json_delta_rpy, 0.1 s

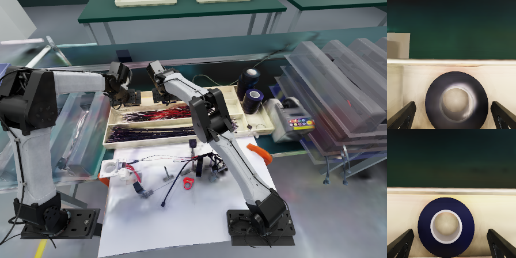R 542 13 47, 55 4 -84, 10 -99 2, 94. L 524 210 38, 49 6 -87, 11 -99 -1, 94. Camera -72 -104 626, 59 0 -81, 0 -100 0

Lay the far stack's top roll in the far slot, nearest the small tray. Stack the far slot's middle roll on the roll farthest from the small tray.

{"right": {"position": {"x": 1.1, "y": -20.6, "z": 12.2}, "grip": 1.00}, "left": {"position": {"x": 0.9, "y": -9.5, "z": 4.9}, "rotation": {"roll": 0.0, "pitch": 0.2, "yaw": 0.5}, "grip": 1.00}}
